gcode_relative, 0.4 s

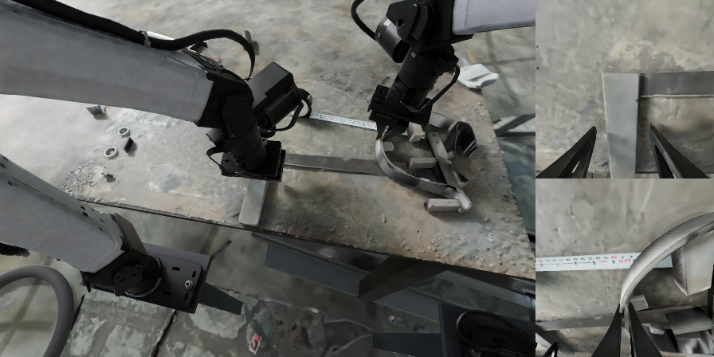R 355 -96 35, 1 8 -100, -22 -97 -8, 6. L 229 143 27, 20 0 -98, 2 -100 1, 66. Camera -29 21 457, 49 20 -85, 21 -97 -11

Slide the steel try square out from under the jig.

T1 G91 G1 X-1.3 Y-6.7 Z9.2 A5.8 B-1.2 C-0.2 S0.0
T2 G91 G1 X0.4 Y-0.1 Z-3.8 A0.0 B0.0 C0.0 S66.3
